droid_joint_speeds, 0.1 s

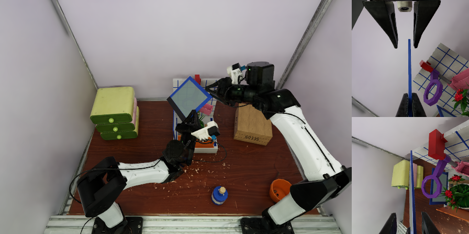R joints 22 92 108 -41 -27 49, 395 -67 411, 55 72 -42, 13 -58 -81, 31. L joints -57 93 51 66 -40 75, 334 -4 351, 93 -23 30, 12 -56 -82, 4. Camera -117 54 883, 63 2 -78, 1 -100 -1

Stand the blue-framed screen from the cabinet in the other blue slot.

[0.08, 0.11, -0.07, 0.24, 0.12, 0.10, 0.66, 0.00, 0.01, -0.01, 0.02, 0.00, 0.00, 1.00]
